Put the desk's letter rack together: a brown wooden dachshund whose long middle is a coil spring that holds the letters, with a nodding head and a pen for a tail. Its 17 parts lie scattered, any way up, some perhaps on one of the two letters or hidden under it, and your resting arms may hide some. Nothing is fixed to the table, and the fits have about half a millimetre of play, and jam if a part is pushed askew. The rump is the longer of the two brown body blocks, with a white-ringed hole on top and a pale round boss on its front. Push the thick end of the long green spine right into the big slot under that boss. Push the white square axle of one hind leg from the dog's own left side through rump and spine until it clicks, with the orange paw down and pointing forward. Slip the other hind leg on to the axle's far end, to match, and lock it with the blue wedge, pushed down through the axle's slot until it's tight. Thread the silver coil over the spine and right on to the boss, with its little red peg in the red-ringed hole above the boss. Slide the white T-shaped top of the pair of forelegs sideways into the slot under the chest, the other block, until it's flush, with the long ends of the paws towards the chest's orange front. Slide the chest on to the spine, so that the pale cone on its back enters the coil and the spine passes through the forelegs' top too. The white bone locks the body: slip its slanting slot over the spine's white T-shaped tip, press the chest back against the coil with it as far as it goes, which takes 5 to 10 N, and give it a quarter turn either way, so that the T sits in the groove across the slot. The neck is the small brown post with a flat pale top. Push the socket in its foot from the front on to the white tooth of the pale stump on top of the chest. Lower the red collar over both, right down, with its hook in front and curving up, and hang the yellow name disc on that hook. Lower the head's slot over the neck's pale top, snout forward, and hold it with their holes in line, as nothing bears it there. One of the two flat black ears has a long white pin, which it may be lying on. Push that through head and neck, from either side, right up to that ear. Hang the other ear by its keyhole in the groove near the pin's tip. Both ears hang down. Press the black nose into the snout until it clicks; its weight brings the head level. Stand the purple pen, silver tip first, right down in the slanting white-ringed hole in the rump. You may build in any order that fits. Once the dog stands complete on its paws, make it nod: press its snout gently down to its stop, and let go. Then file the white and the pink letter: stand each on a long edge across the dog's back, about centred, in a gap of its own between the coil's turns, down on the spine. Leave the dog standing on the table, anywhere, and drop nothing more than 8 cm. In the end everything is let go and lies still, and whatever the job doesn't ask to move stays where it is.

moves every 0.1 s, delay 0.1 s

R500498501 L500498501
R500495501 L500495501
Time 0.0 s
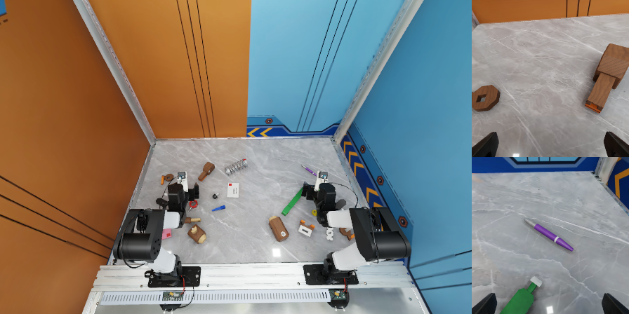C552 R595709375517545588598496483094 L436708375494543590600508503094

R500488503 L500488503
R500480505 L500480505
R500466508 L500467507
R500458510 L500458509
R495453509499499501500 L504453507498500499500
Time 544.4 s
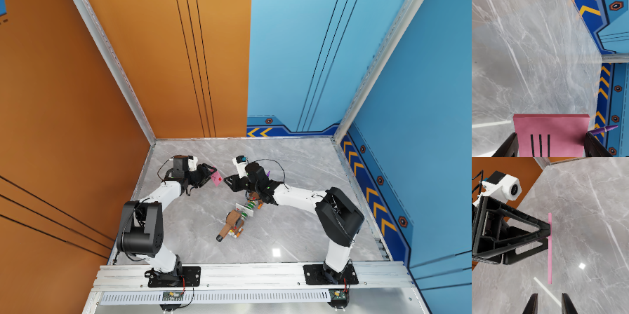C552 R486687368423544546564555553022 L471694381563555555555419517058

R492505506
R488508508
R486512510500500500500
R487513509
R488511508
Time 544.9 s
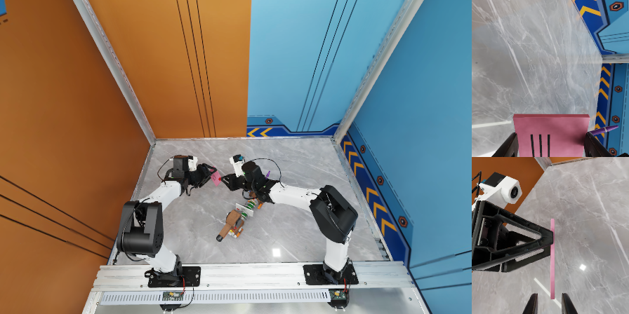C552 R481689371423544545563555554022 L471694381563555555555419517058

R489508508
R490506507
R492506506
R494506505
R497506504
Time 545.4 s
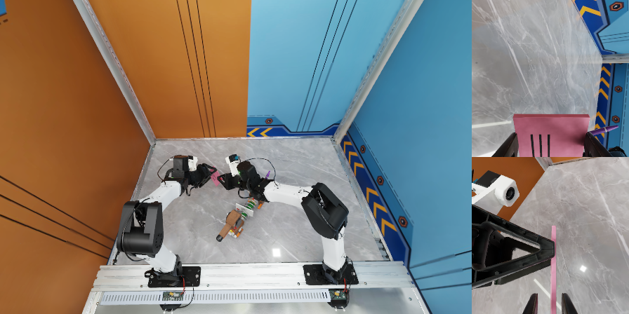C552 R478691373422543546563555555022 L471694381563555555555419517058

R498505503
R499505502
R499505502
R500505501
R500505501
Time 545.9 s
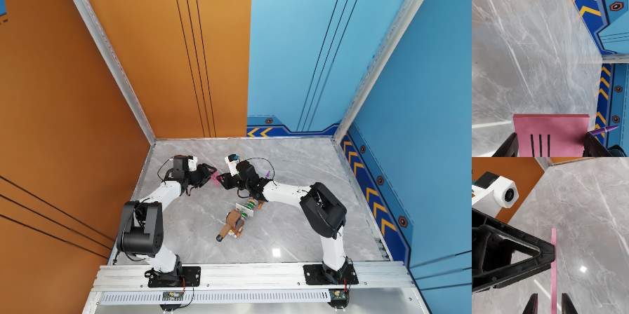C552 R477691374422543546563555555022 L471694381563555555555419517058

R500504501499501500495
R500503500500501500495
R500502500500500500492
R500501500500500500492
R501501500500500500493
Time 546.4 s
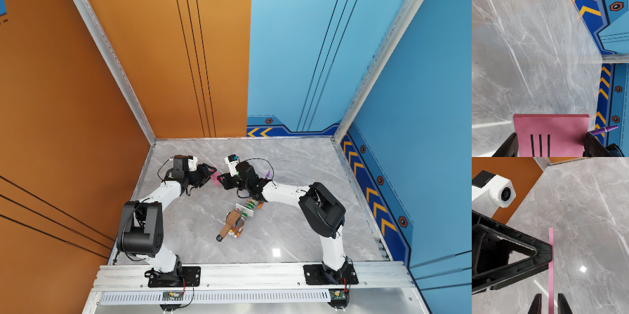C552 R477692374423543546563556554012 L471694381563555555555419517058

R501502499500500500495
R501502500500500500495
R501502499499500500495
R501502499
R501502499
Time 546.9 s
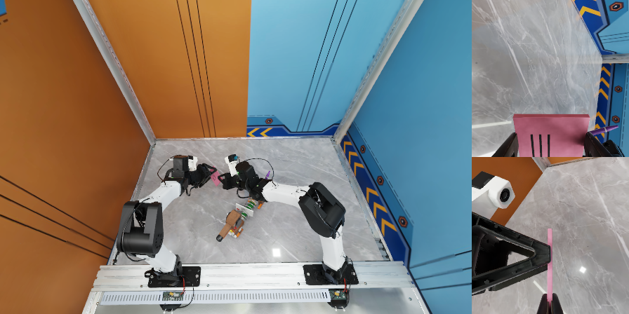C552 R477692374423543547564555554004 L471694381563555555556419518058

hold
R501501499500500499506
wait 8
L500501500499500500514
L500500500499500500513
L500500500500500500508
hold
hold
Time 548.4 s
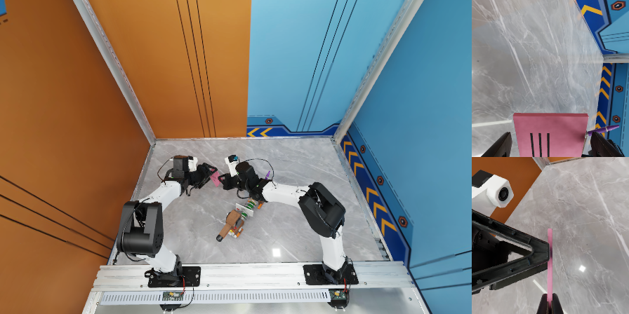C552 R477693374423544547564555553004 L471694380563555555556419518070

hold
R499498501 L498497501
R499498501 L495496500
R504497502501500499500 L489491495
R509495503502499497500 L485486490
R523490502503497492500 L481485483495498497500
R535482499505495488500 L482488478489498494500
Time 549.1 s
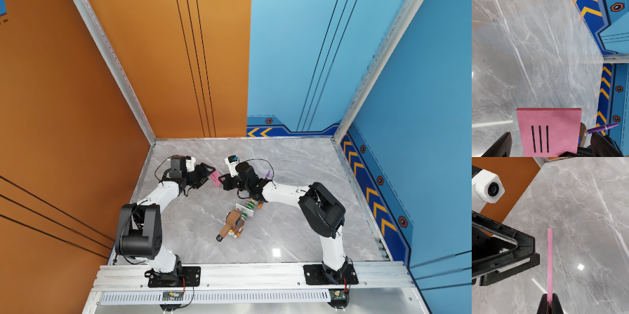C552 R478694374424546546565553554004 L468692379562555555556419518070

R548471496506493485500 L487499471476496488500
R554463492507490484500 L492507468465494484500
R552467482507487483500 L497507468458491480500
R550476473506485481500 L500505469455488478500
R544487462506483480500 L502506468451486477500
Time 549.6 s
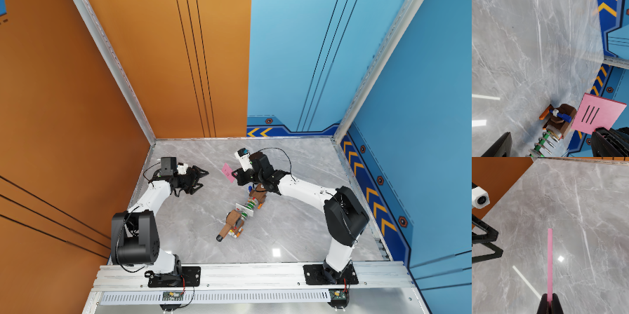C552 R497681372430556544568535564004 L462690369567561542540422548070

R540494455506482480500 L503506467449485477500
R534498449507481481500 L504501469448484478500
R530497447508480483500 L504496470448483478500
R526501449509481485500 L504492471447483478500
R522505451510481486500 L504490471447482479500
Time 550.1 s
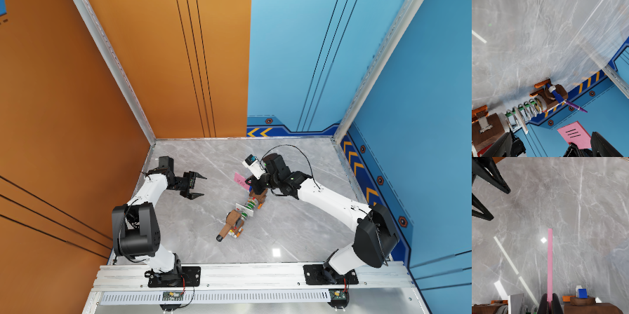C552 R511678356435566537559513580004 L463691360576561522512453588070

R518513458509483488500 L504488474451483481500
R516518466508486490500 L504487477455485483500
R511522481506491493500 L504488483464488486500
R506522491504495496500 L503490487471490489500
R501514499503497499500 L503492490479493491500
